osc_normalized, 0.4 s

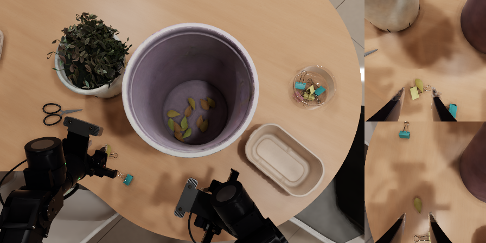R 382 27 91, 20 51 -84, 93 -37 -1, 31. L 488 278 101, 48 -16 -86, -29 -96 1, 35. Camera 452 13 857, 13 9 -99, 4 -100 -8

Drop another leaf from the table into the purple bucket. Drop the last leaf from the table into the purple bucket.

[0.010, 0.008, -0.137, -0.052, 0.030, 0.064, 0.31, 0.003, 0.016, -0.148, 0.023, 0.042, 0.036, 0.24]
